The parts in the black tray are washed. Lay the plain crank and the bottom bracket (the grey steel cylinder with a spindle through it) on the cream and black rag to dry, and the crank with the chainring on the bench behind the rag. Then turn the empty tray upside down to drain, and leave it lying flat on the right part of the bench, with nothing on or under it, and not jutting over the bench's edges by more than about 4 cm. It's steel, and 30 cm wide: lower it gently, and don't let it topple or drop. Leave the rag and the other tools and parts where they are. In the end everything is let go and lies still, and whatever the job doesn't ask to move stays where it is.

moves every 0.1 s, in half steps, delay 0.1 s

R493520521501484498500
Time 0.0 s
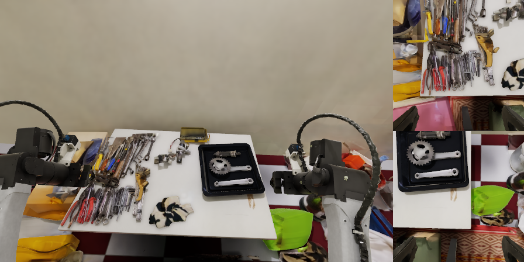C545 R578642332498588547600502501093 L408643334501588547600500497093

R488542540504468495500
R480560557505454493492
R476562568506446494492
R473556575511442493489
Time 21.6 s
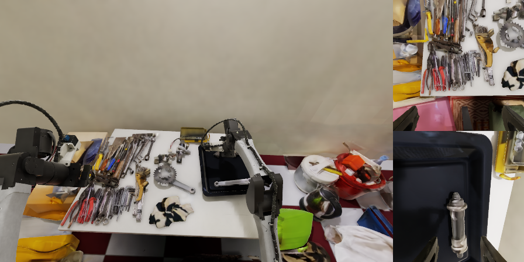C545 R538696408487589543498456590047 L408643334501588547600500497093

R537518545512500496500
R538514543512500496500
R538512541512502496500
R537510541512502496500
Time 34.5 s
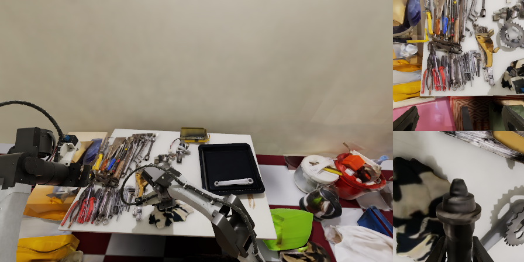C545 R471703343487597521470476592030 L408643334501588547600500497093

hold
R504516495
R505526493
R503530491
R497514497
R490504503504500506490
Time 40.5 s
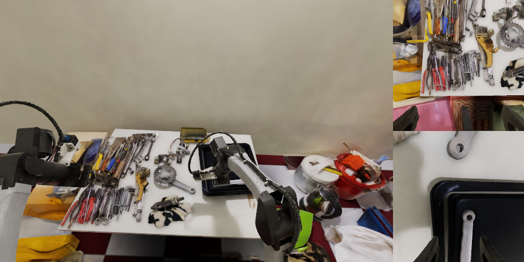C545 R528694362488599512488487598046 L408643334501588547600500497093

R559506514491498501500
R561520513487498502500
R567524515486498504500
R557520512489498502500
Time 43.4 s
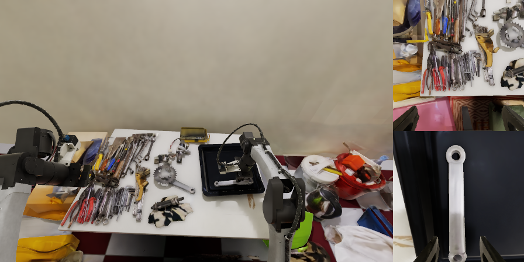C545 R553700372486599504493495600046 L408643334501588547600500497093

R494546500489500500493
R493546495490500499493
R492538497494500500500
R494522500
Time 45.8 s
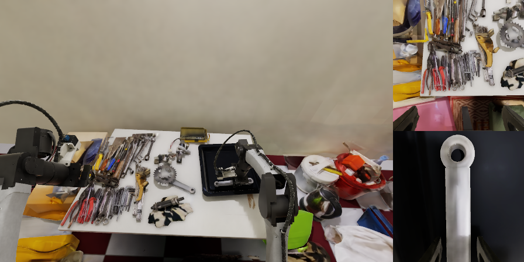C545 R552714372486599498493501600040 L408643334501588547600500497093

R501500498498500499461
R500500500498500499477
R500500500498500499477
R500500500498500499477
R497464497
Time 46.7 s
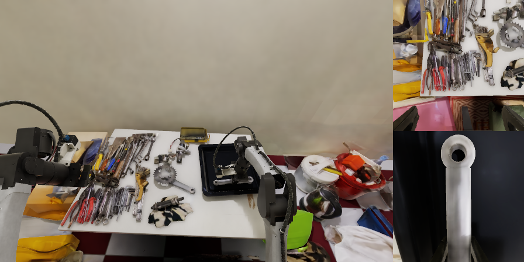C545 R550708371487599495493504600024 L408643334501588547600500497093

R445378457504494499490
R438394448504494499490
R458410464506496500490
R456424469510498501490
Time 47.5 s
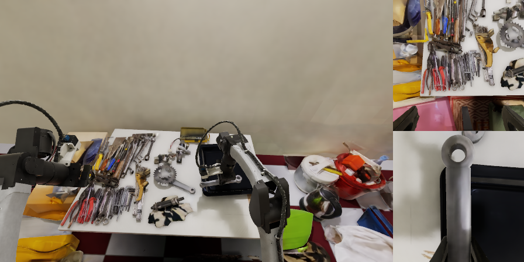C545 R531695360489599490484508598024 L408643334501588547600500497093

R442452477516500503490
R435454475515498505490
R448454479515498505490
R444452478517498506490
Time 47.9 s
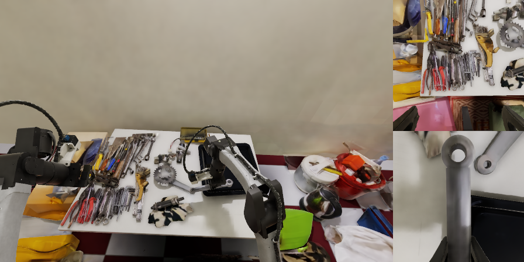C545 R520695355490599489481509598024 L408643334501588547600500497093

R442452477517500506490
R431452473517498506490
R443452480515498505490
R443454480514498507490
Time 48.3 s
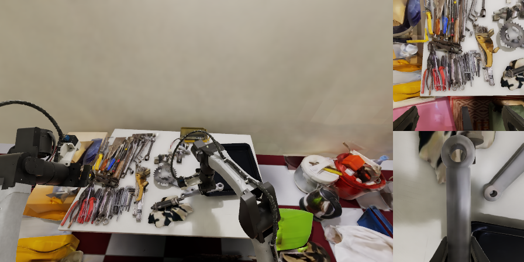C545 R509695349491599489477509597024 L408643334501588547600500497093

R442454484514500507490
R431456480516498508490
R441456487516498508490
R437462486514498507490
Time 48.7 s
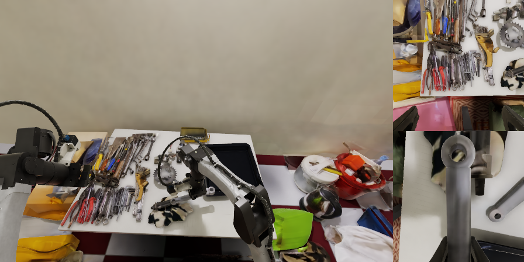C545 R500694343491599489474508596024 L408643334501588547600500497093

R436468490513498507490
R426474487513498507490
R441482486509498503490
R449504482508498503490
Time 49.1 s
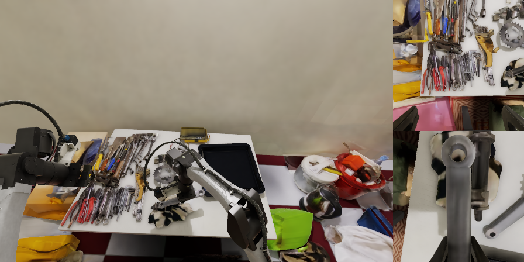C545 R489693338489599492470505595024 L408643334501588547600500497093

R451516489508498503490
R444528491509498505490
R456522497509498505490
R467528503509498505490
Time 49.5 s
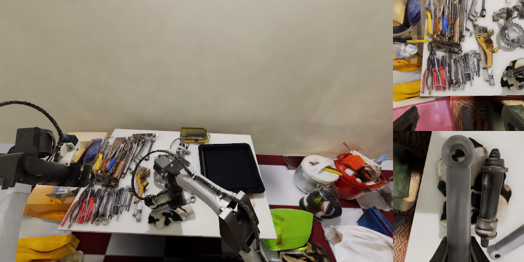C545 R481698333491599490468506594024 L408643334501588547600500497093

R481530510511500506490
R486534514511502506490
R485534514509500505490
R480522514510500508490
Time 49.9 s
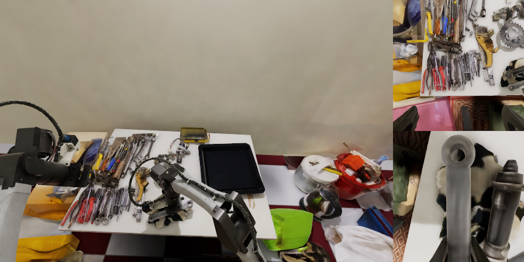C545 R479706332492599490467507594024 L408643334501588547600500497093

R481514517512500508490
R488508515510500508490
R490504516511500506490
R490502516509500505490
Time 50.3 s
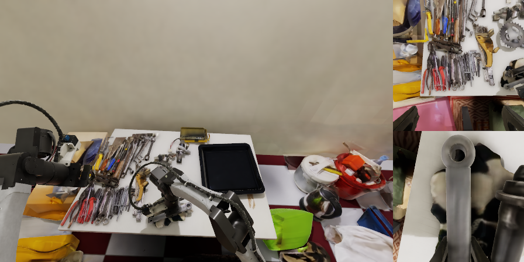C545 R478711331491599490467506594024 L408643334501588547600500497093

R490506516509500505490
R493510513507500505490
R493510513507500505490
R495508513508500503490
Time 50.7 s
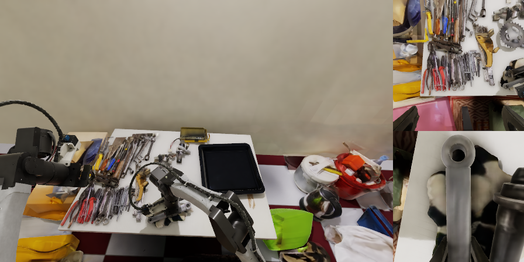C545 R477711332490599491467505594024 L408643334501588547600500497093

R496508511508500503490
R497508509506500502490
R499506510506500502490
R497506509506500502490
R497506509506500502490
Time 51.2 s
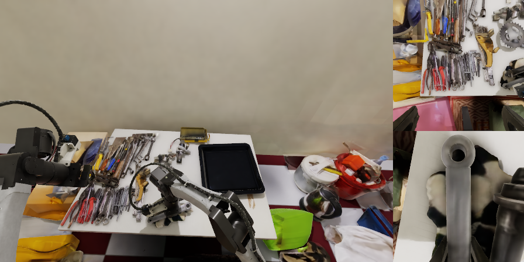C545 R477712332490599491466505594024 L408643334501588547600500497093

R499504510506500502490
R499502510
R499502510
R499500510
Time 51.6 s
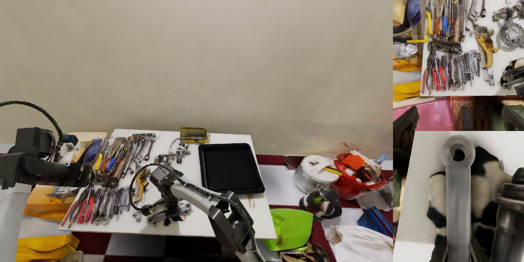C545 R477713332489599491466505594024 L408643334501588547600500497093

R499500510
R499498510
R499498510
R499498510
R497498508
R497498508
R497496508504500501514
R497496508504500501512
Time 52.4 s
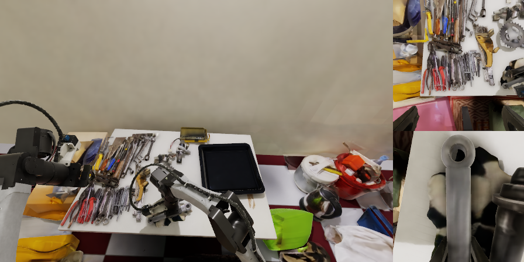C545 R477713332489599492466504594024 L408643334501588547600500497093

R497496508504500501510
R498494506
R500494506
R498494506
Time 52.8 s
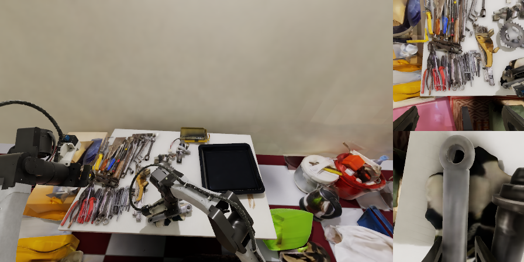C545 R477713332489599493466503594035 L408643334501588547600500497093

R504454506
R510414508
R525374513508502503500
R543348509509502503500
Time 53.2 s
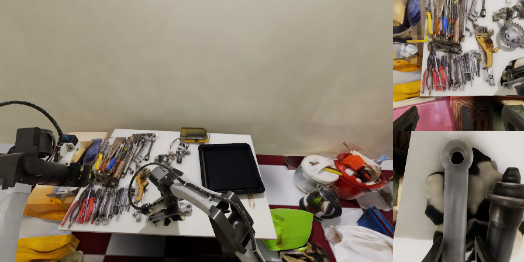C545 R476709334489599494466502594035 L408643334501588547600500497093

R577370504516506502500
R595394502521508501500
R592432497520508498500
R586466503523508500500
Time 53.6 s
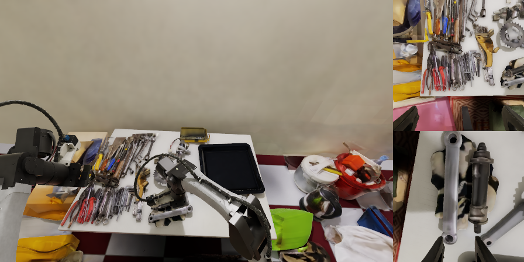C545 R486693335488599504470493595035 L408643334501588547600500497093

R581486510527508501500
R572490513527506503500
R569480520531506507500
R569476527535506510500
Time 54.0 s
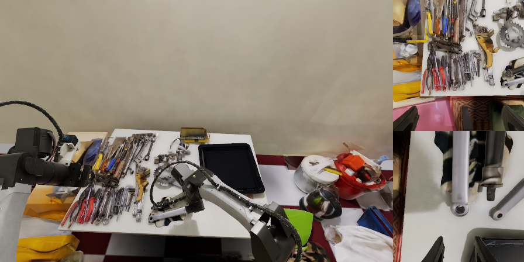C545 R500694334492599514474484595035 L408643334501588547600500497093

R577480523535506508500
R579480524536508506500
R576480525538506507500
R579482524538506507500
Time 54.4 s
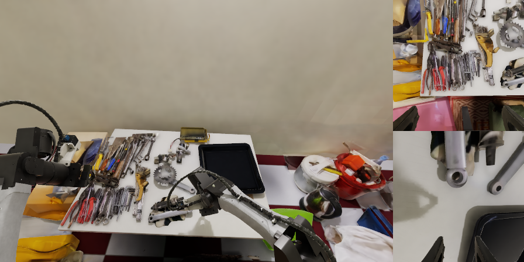C545 R514695336491595529479470593035 L408643334501588547600500497093

R558480523531504507500
R556480526532504505500
R560484528534504506500
R577492523537506505500
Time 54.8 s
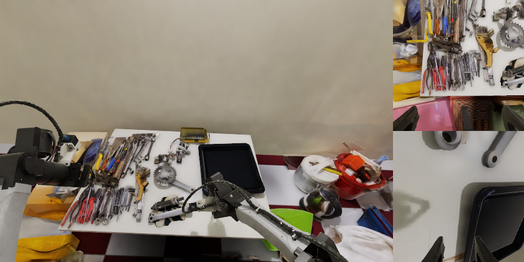C545 R526696338491590542484457589035 L408643334501588547600500497093

R554484521528504504500
R546484531532502505500
R546490538534502506500
R549498530530502506500
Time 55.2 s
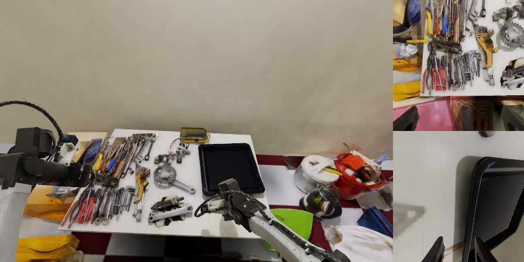C545 R537698340494584553488446583035 L408643334501588547600500497093

R543496534528502506500
R524490540530500506500
R518492538528498506500
R508490531523498506500
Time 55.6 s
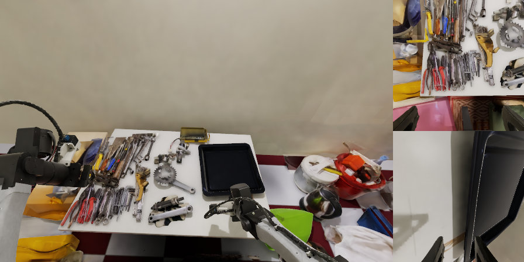C545 R546702343497579561491438578035 L408643334501588547600500497093

R506488530521498507500
R503492527517498506500
R505498523515498505500
R504500518511498504500
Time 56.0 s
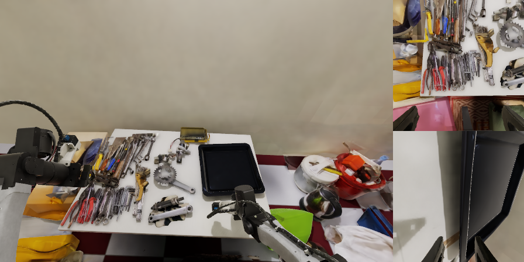C545 R548702346497573568493432573035 L408643334501588547600500497093

R504500518511496504500
R503498520511498504500
R504498518511498504500
R500496513509496505500
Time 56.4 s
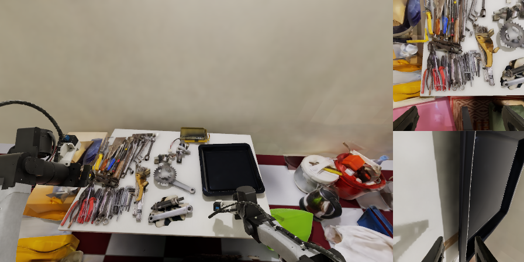C545 R550704348497571570494430571035 L408643334501588547600500497093

R497492509507496505500
R495490509505496504500
R494492506505496504500
R494492504503496503500
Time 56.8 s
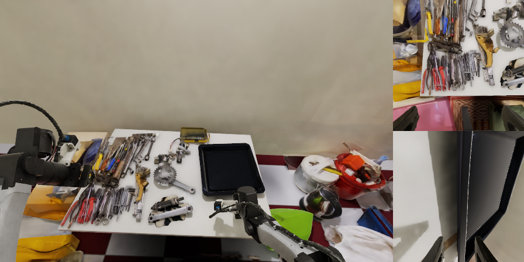C545 R551704349497570572494428569035 L408643334501588547600500497093

R494494504503496503500
R495496502
R497496501
hold
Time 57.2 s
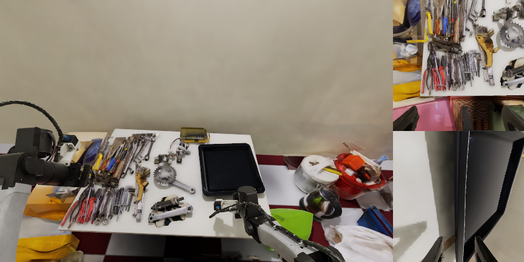C545 R550704349495569572494427568035 L408643334501588547600500497093

hold
hold
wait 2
R501508515
R501518532500502500500
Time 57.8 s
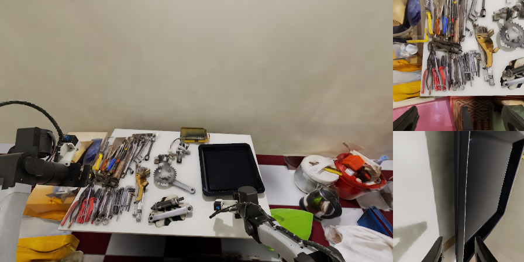C545 R550704349495569573494427568035 L408643334501588547600500497093

R500530542
R495526545
R491508548508500503500
R492492542509500503500
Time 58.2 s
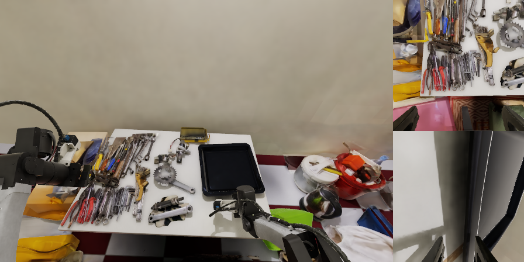C545 R551711352496572570494430571035 L408643334501588547600500497093

R493492538509500503500
R494494534508500503500
R493502531
R494502530
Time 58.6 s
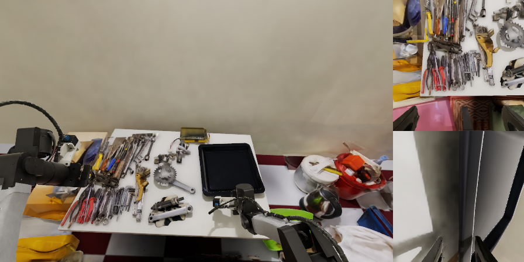C545 R550712356496570572495428570035 L408643334501588547600500497093

R494502530
R496506528
R496504524
R497500520
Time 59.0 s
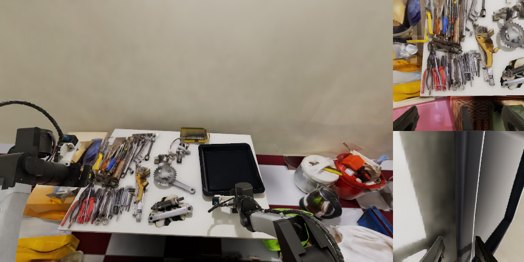C545 R550713358495569572495428569035 L408643334501588547600500497093

R495498513
R496498511
R496498511
R496498511
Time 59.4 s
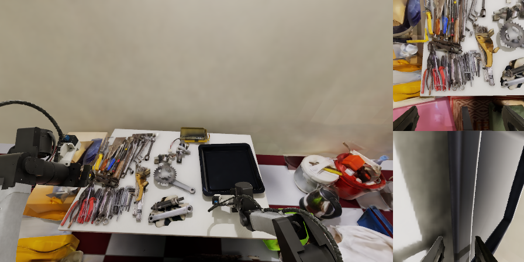C545 R550713359495569573495427568035 L408643334501588547600500497093

R497498509
R498498506
hold
hold
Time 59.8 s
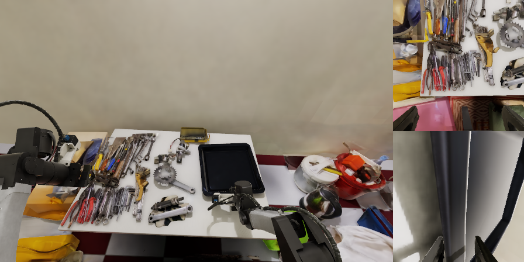C545 R549713360495568573495427568035 L408643334501588547600500497093

hold
hold
R500502500498500499465
R500502500498500499465
R500500500500500500481
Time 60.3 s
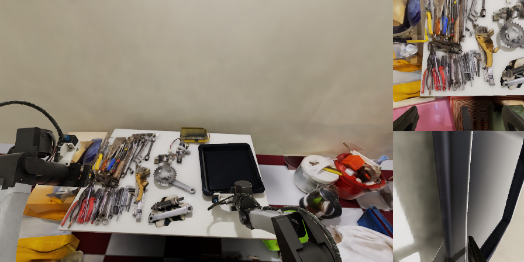C545 R549713360495568573495427568020 L408643334501588547600500497093

R500500500500500500481
R500500500500500500481
R501476490
R503450480
R505412463
R505380455
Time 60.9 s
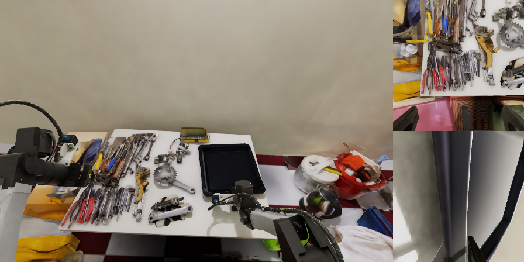C545 R550711358495571571495429570020 L408643334501588547600500497093

R502366475509506505490
R497358503515512512490
R492362529522522523490
R490362541529530532490
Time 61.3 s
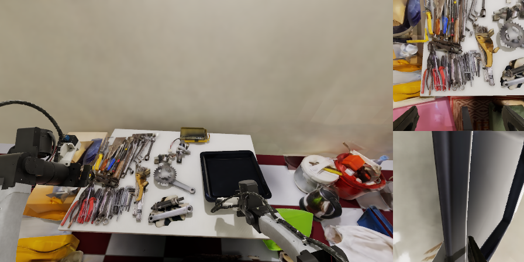C545 R551703348496579561495439579020 L408643334501588547600500497093

R490358545533538537490
R490352547536544542490
R489364549539534535490
R491362550540536536490
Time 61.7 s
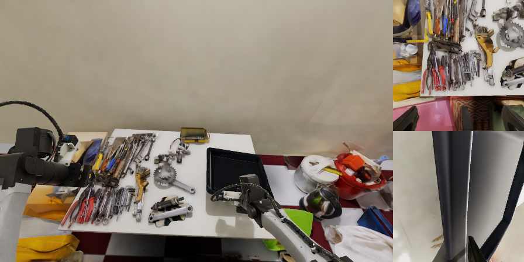C545 R551695347497582557515444581020 L408643334501588547600500497093

R491356550540540537490
R490364552540532531490
R489352554543536534490
R492346552542538536490
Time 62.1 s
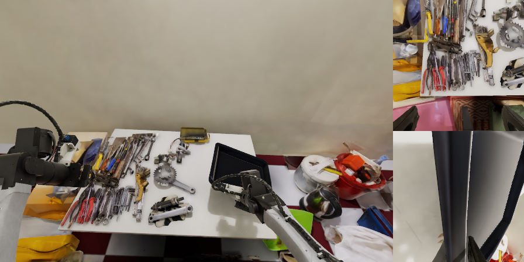C545 R551690347497583556535449578020 L408643334501588547600500497093

R493358550542532530490
R495352551544534532490
R494348547543538534490
R495360545541532527490
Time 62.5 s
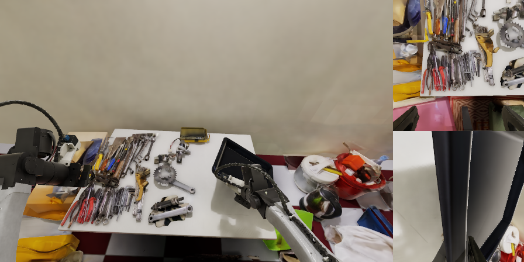C545 R551682347497583556552454572020 L408643334501588547600500497093

R497354545542536530490
R497352544541538534490
R500348542542544538490
R499346544543548541490
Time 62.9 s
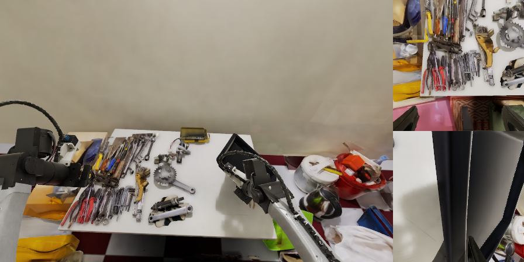C545 R550674348496583556569462561020 L408643334501588547600500497093

R501352545545548541490
R503356546543550541490
R503362550543548541490
R506364555545548541490
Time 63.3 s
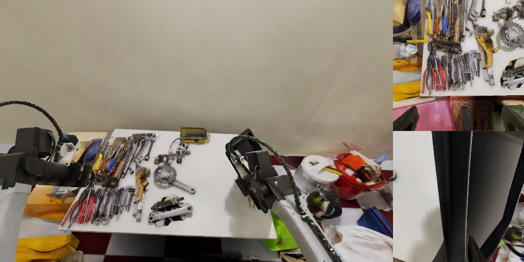C545 R550663349495580560587474542020 L408643334501588547600500497093

R508368560547548540490
R511370563547548540490
R514370567549548541490
R516368569551548542490
